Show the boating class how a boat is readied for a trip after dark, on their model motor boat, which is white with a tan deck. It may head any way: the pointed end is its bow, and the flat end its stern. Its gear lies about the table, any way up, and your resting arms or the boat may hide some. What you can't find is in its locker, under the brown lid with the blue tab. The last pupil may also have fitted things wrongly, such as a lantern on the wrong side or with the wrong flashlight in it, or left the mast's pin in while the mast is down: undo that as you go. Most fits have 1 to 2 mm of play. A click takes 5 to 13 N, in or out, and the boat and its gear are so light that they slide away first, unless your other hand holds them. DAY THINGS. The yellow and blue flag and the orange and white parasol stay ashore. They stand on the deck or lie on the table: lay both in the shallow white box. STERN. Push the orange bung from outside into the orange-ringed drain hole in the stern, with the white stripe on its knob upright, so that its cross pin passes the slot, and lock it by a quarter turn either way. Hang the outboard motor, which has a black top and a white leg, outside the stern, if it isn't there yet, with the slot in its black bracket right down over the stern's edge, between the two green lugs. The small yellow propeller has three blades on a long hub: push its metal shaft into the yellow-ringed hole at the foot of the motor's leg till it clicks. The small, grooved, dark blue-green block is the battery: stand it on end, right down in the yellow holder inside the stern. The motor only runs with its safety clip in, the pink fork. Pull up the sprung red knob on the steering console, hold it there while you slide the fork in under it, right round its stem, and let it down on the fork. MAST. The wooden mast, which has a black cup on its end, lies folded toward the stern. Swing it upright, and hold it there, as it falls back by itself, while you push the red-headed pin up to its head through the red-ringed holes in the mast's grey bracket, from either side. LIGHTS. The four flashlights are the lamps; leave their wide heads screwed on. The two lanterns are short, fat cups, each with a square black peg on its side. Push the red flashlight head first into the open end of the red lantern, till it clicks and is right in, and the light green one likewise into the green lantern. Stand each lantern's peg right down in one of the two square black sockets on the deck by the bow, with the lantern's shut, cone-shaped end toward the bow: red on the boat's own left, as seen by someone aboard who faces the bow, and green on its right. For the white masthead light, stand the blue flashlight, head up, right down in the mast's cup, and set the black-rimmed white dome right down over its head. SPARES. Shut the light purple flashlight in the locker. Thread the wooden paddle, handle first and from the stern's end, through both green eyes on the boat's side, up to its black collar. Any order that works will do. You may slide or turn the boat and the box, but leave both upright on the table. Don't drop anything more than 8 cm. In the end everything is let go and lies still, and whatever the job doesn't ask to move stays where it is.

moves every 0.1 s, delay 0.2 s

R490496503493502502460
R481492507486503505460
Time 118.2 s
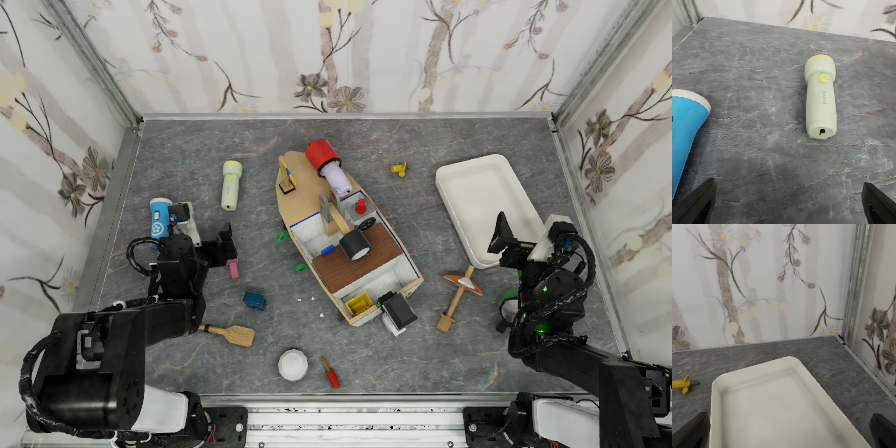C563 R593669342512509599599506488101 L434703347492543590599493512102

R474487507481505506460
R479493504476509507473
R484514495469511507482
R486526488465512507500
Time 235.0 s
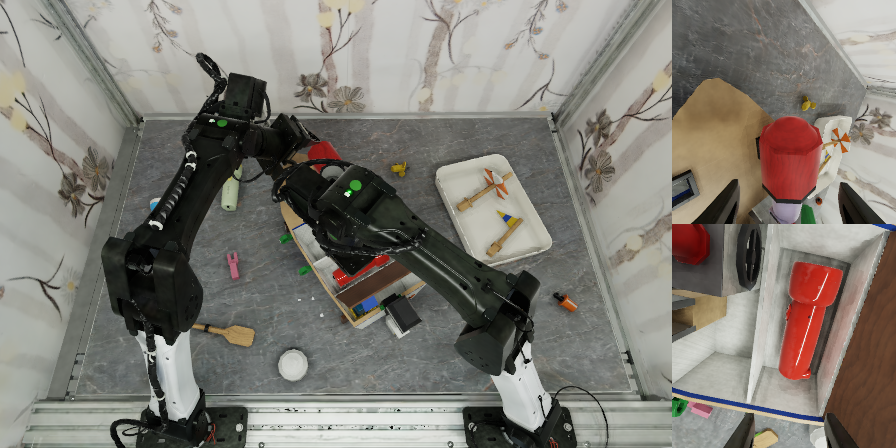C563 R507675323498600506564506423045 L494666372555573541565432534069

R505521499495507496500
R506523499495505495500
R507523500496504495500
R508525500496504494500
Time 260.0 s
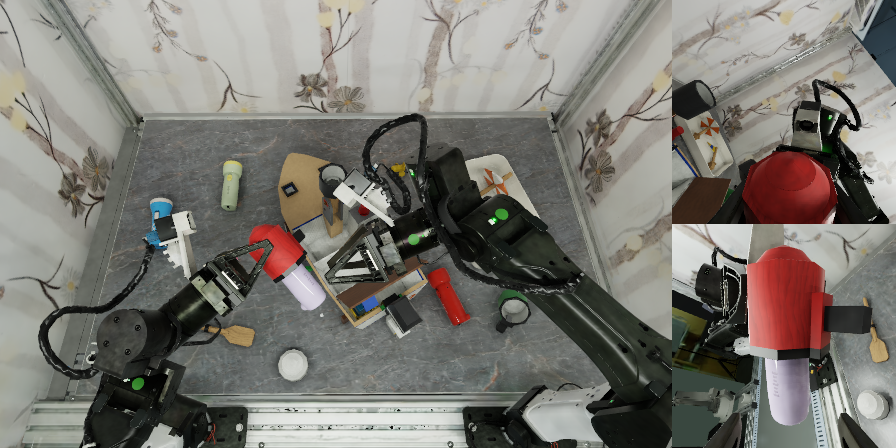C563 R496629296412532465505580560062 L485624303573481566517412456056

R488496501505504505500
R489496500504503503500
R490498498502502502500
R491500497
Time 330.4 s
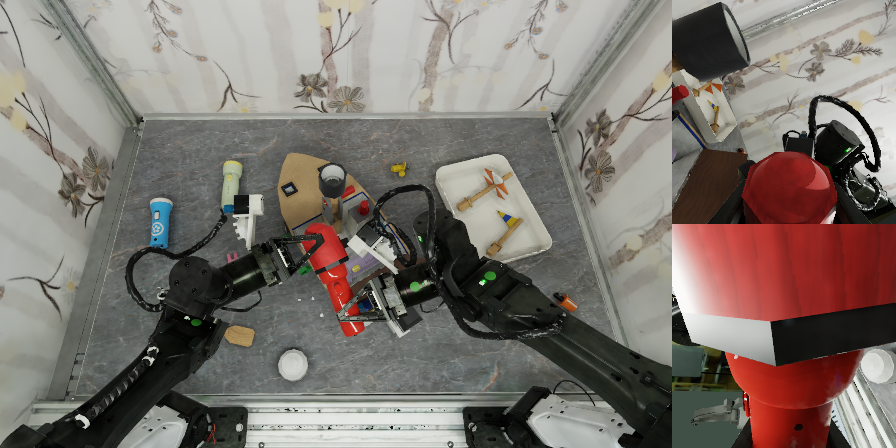C563 R501652289410530467517591537038 L501642311588492547510407465056

R492489519510506503490 L514502479499513501490
R492489519510506503490 L514502479499513501490
R492489519510506503490 L514502479499513501490
R492489519510506503490 L513502479499513501490
R492489519510506503490 L513502479499513502490
R492489519510506503490 L514502478499513502490
R492489519510506503490 L514502478499513501490
R492489519510506503490 L514502479499513501490
R492489519510506503490 L513502479498513501490
R500500500500500500490 L513502479498513501490
L514502479498513501490
L514502479499513501490
R499500502 L513502479499513501490
R499500503 L513502479499512501490
R499500503 L513502480499512501490
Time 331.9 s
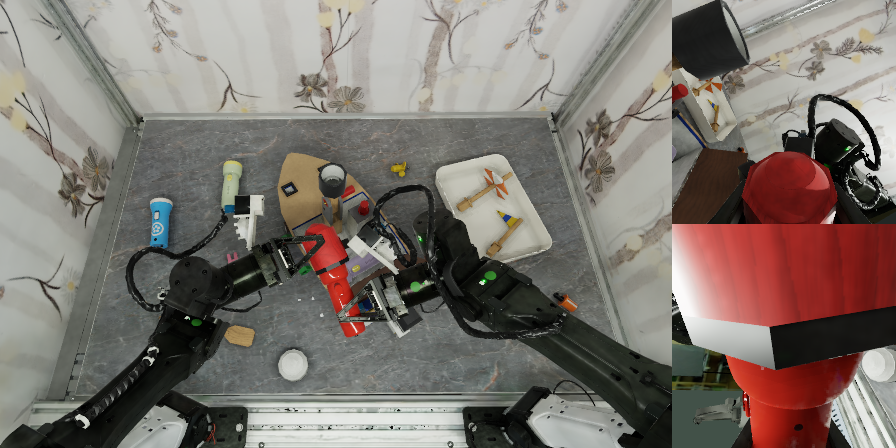C563 R501652288411530467517592536038 L501642311588492546510407465056

R499501503 L512502480499512501490
R498501503 L512501480499512501490
R498501503 L512501480499512501490
R498501508504501500490 L512501480499512501490
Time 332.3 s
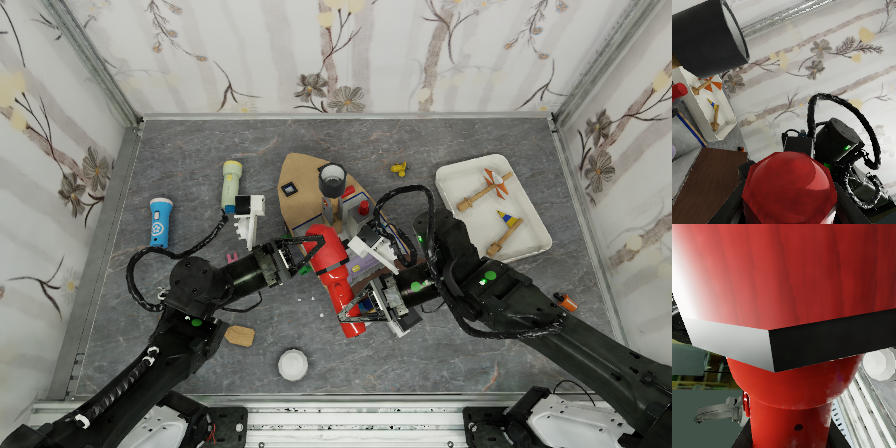C563 R501652288411529466517592536038 L502642311589492546510407465056

R497500511506499501490 L512501481499512501490
R496500514508499502490 L511501481499511501490
R495500514508499501490 L511501482499511501490
R494499516510500502490 L511500482499511501490
R493499518511500502490 L511499482499511500490
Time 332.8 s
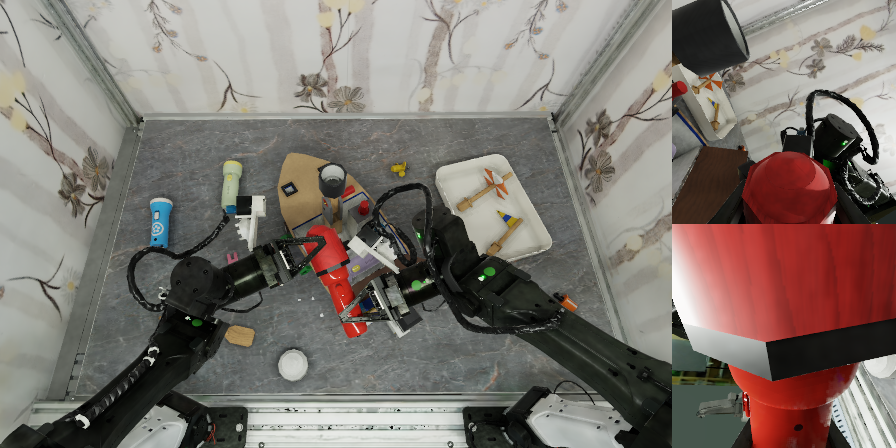C563 R502652288412529463515592536038 L502643310589493545511407464056

R493499521512500503490 L511499482499511500490
R492498522513501503490 L511499481498511500490
R492498520512502502490 L512499480498512500490
R492497519512503502490 L512500479498513500490
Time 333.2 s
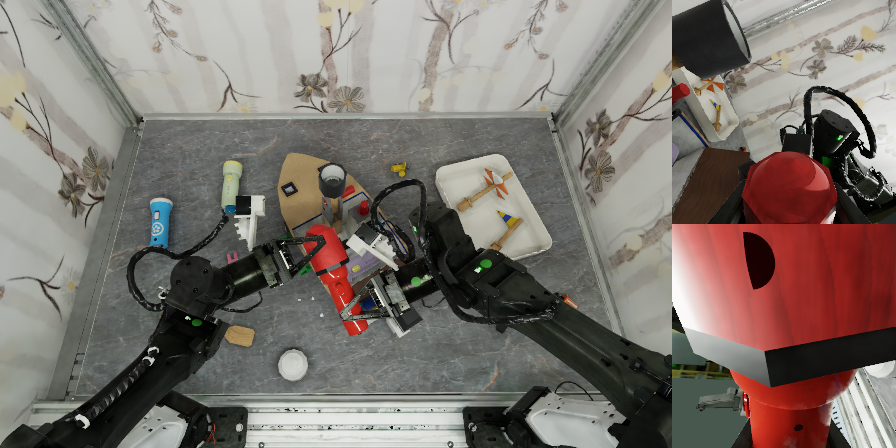C563 R502652289413529461514592537038 L502643311588493546512407464056

R492497518511503502490 L512499479498513500490
R492497518511504502490 L512499479498513500490
R492497518511504502490 L512499479498513500490
R492497518511504502490 L513499479498513500490
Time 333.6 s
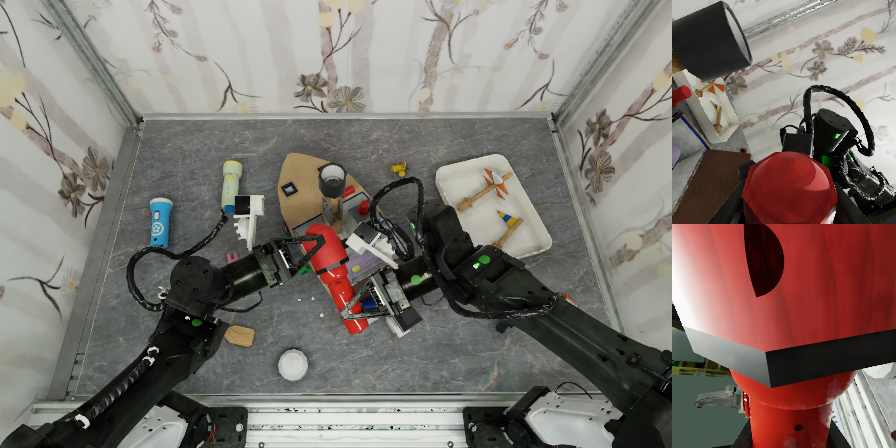C563 R502653289413529460513591538038 L501643311588493547512408464056

R492497518511504502490 L513499479498513500490
R492497518511504502490 L512499479498513500490
R492497518511504502490 L512499479498513500490
R492497518511504502490 L512499479498513500490
R492497518511504502490 L513499479498513500490
R492497518511504502490 L512499479498513500490
R492497518511504502490 L512500479498513500490
R492498521511503502490 L512500479498513500490
R491499523512503502490 L512499479498513500490
R491499523512503502490 L513499479498513500490
R492498521511504502490 L514499478498513500490
R492498520511504502490 L514500477498514500490
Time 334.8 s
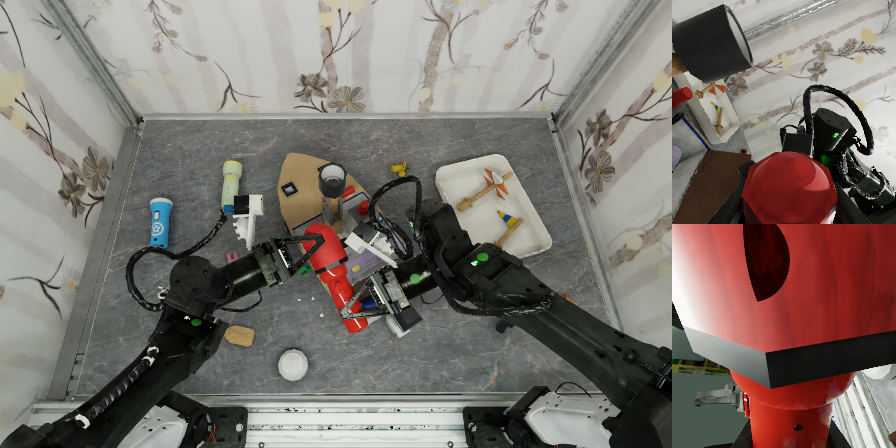C563 R502653290413529459512591539038 L501643312588493547512408464056

R492498520511505502490 L514500477497514500490
R492498520511505502490 L514500477497514500490
R492498520511505502490 L514499477498514500490
R492498520511505502490 L514499477498514500490
R492498520511505502490 L514500477497514500490
R492498520511505502490 L514500477497514500490
R492498520511504502490 L514500477498514500490
R492498520511505502490 L514500477497514500490
R492498520511505502490 L514499477498514500490
R492498520510505502490 L514499477498514500490
R500500500500500500490 L514500477497514500490
L514500477497514500490
L514500477497514500490
R499501502 L514499477498514500490
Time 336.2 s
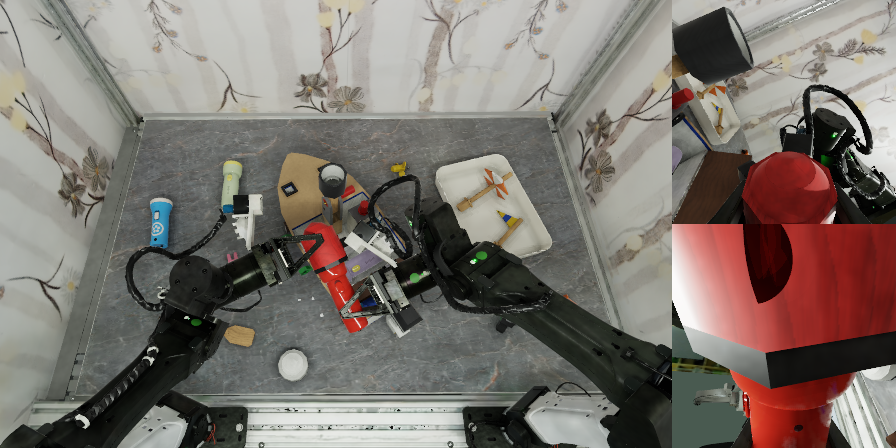C563 R502653290413529459512591539038 L501643312588493547512408464056

R499501503 L513498478498513499490
R499501503 L513498478498513499490
R497500507504502501490 L513498478498513499490
R495500511506502502490 L513498478498513500490
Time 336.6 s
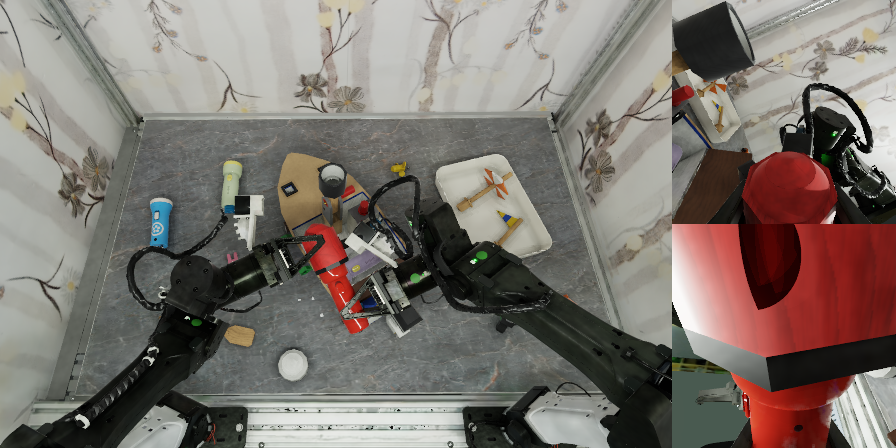C563 R502653289414529458512592538038 L501643311588494547512407464056

R494500513507503503490 L513498478498513500490
R494500513507502503490 L513498478498513499490
R493500516508503504490 L513498478498513499490
R492500519509503504490 L513498478498513499490
R491500521511504505490 L513498478498513500490
R490499522511504505490 L513498478498513500490
R490500522512504505490 L513498478498513500490
R490499521512504505490 L513498478498513500490
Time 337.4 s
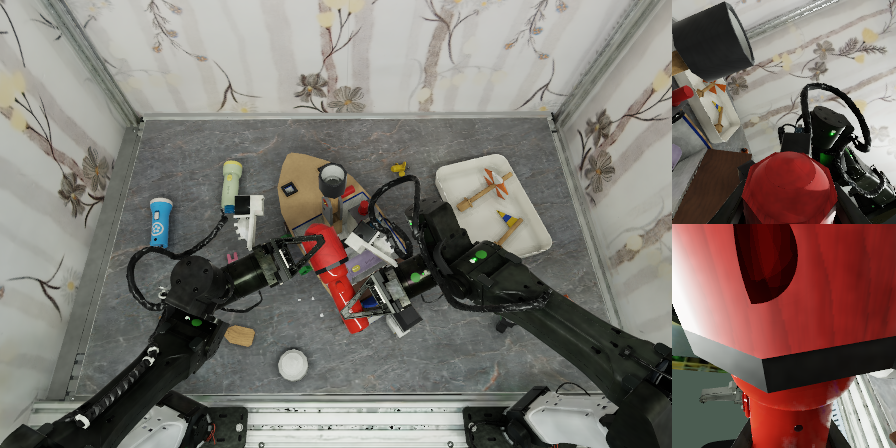C563 R502653289414527458511592537038 L501643311588493547512407464056

R491499521512504504490 L513498477498514500490
R491499520511504504490 L514498477498514500490
R491499520511504504490 L514498477498514500490
R491499520512504504490 L514498477498514500490
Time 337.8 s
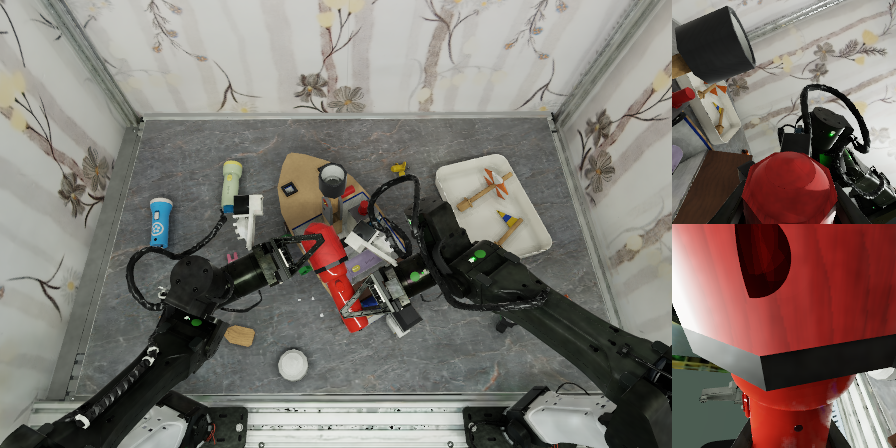C563 R502653290414527457510592537038 L501643312588493548512407464056

R491499520512504504490 L514498476498514500490
R491499520511504504490 L514498476498514500490
R491499520512504504490 L514498476498514500490
R491499520512504504490 L514498476498514500490
R491499520512505504490 L514498476498514500490
R491499520512505504490 L514498476498514500490
R491499520512505504490 L514498476498514500490
R500500500500500500490 L514498476498515500490
L514498476498515500490
L514498476498515500490
R499501502 L514498477499514500490
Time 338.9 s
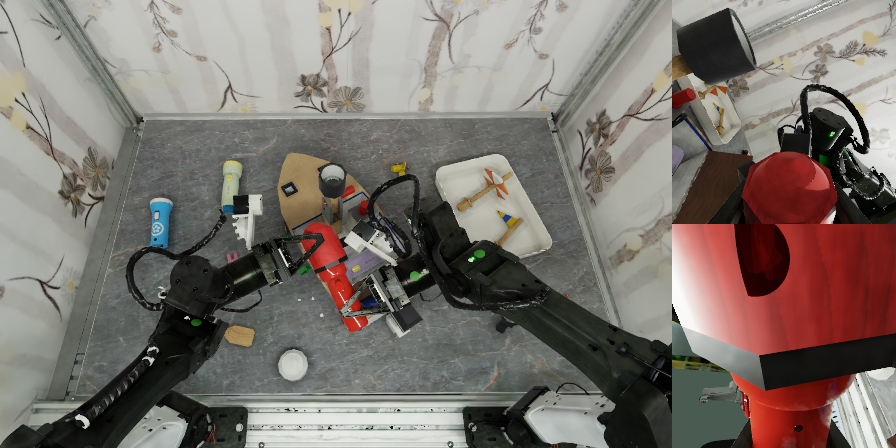C563 R502653290414526457510592537038 L501643312588493548513407464056

R499501503 L513497477499514499490
R499501503 L513497478499513499490
R497501507504502501490 L513497478499513499490
R495501511506503502490 L513497478499513499490
R494500513507503503490 L513497478499513499490
R494500513507503503490 L513497478499513499490
R493500516509503504490 L513497478499513499490
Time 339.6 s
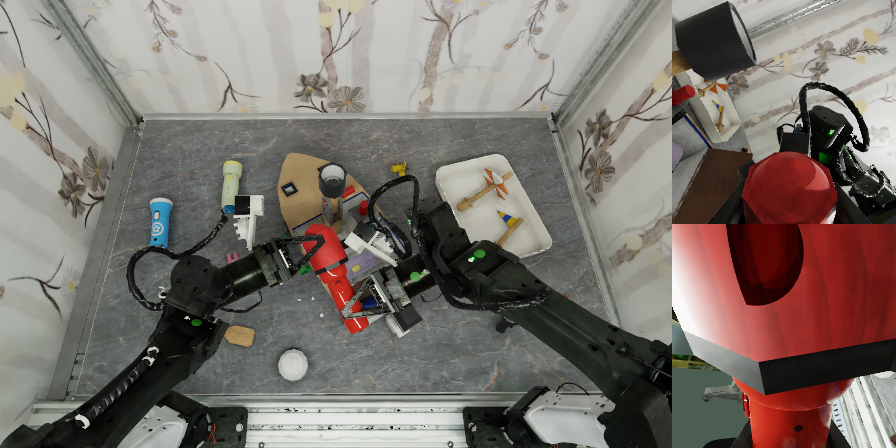C563 R502653289414526456510593536038 L501643312588494547512407465056

R492500518510504505490 L513497478499513499490
R491500521511504506490 L513498478499513500490
R490500522512504506490 L513498478498513500490
R490500522512505505490 L513498478498514500490
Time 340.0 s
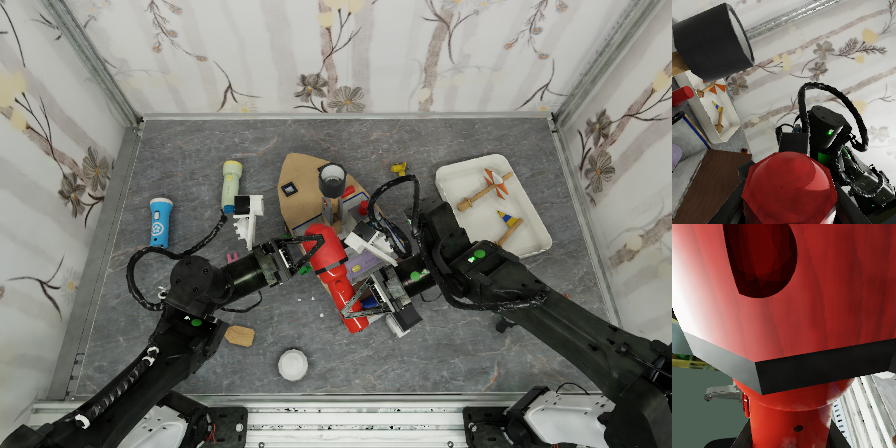C563 R502652289414525456509593536038 L501643312588493547512407464056

R490500521512505505490 L514499477498514500490
R491500520512505504490 L515499476498514500490
R491500520511505504490 L515499476498515500490
R491499520511505503490 L515499476498515500490
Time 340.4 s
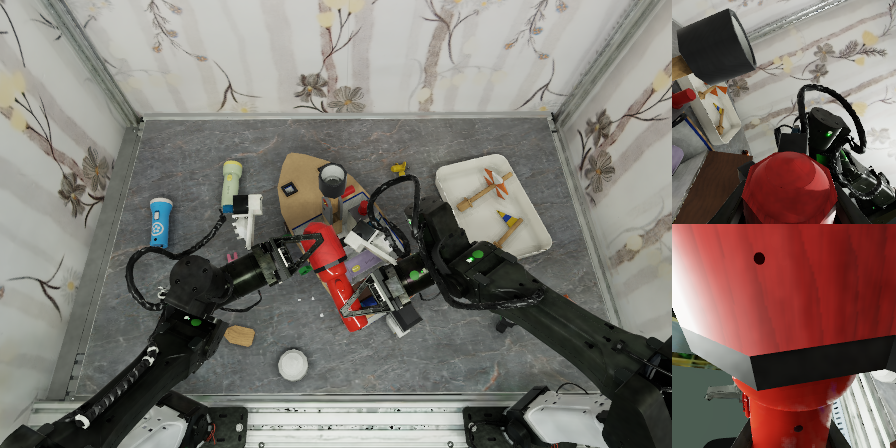C563 R502652290413523456507593536038 L501643312587493548513407464056

R491500520511505503490 L515499476498515500490
R492500520512505503490 L515499476498515500490
R492500520512505503490 L515499475498515500490
R492500520511505503490 L515499476498515500490
R492500520512505503490 L515499476498515500490
R492500520512505503490 L515499476498515500490
R492500520512505503490 L515499475498515500490
R492500520511505503490 L515499476498515500490
R500500500500500500490 L515499476498515500490
L515499475498515500490
L515499475498515500490
R499501502 L515498476498514500490
R499501503 L514498477499514500490
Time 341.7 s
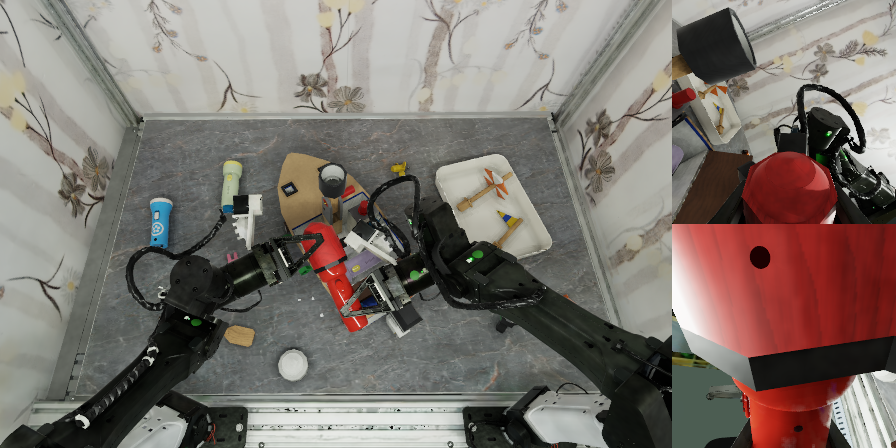C563 R502652290413523455507593535038 L501643312588493548512407464056

R498501503 L514498477499514500490
R498501503 L513498477499514499490
R498501503 L513498477499514499490
R496495501506504501490 L508489474498513500490
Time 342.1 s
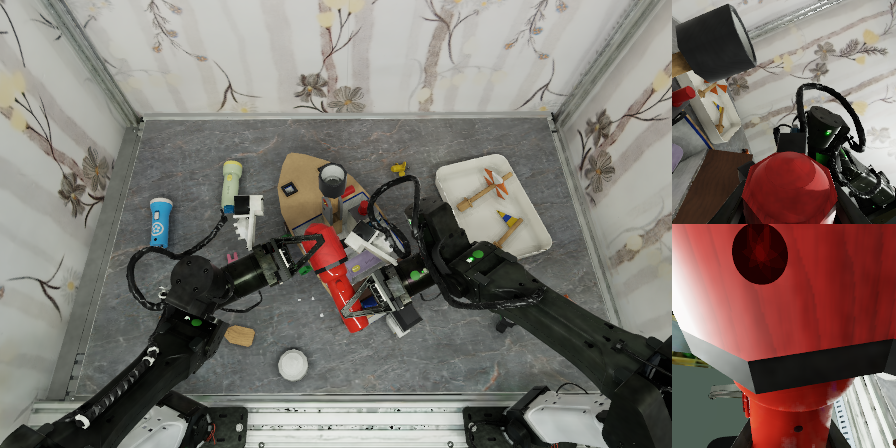C563 R502652290414522455507594534038 L501643312588494548512407465056

R493489499510507502490 L503481471497512500490
R492484498513509504490 L496470468496511500490
R491482501515511504490 L489462470494508500490
R493489508511512502490 L488469477493506501490
R488487503502512499490 L483472481491503502490
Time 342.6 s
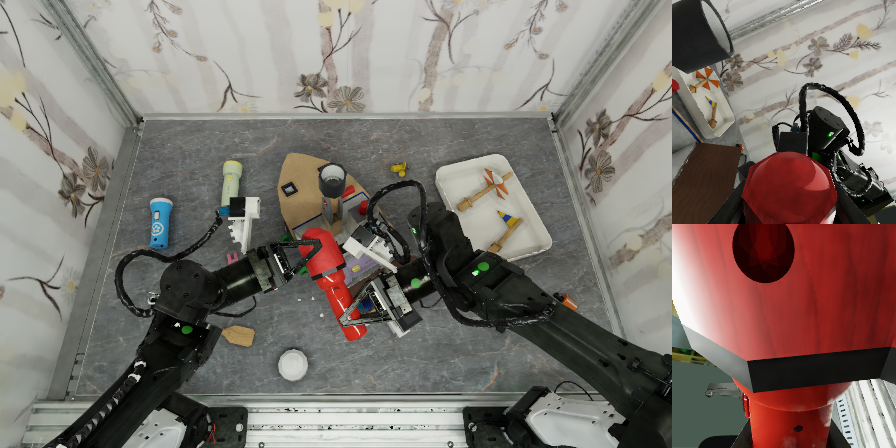C563 R501647285413522456502591541038 L500637306589493544511408464056

R485484497494512496490 L480472482490502502490
R485481498492511495490 L481474484491501502490
R488481501492510495490 L484476488494500500490
R491486507492509494490 L488482494496498500490
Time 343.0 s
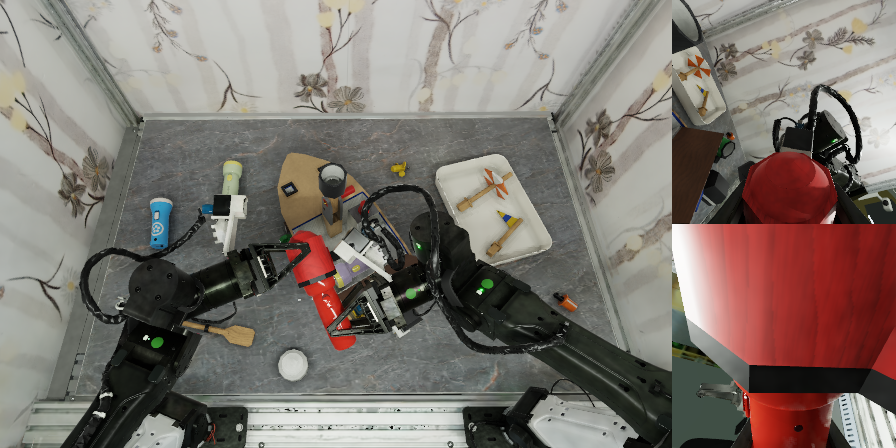C563 R496639280411520458497588548038 L496628301591497542511406468056

R492491508493509494490 L490488496496499500490
R494494508494508495490 L491489496497499500490
R494495508495507495490 L493491496
R495496508496506496490 L494493497
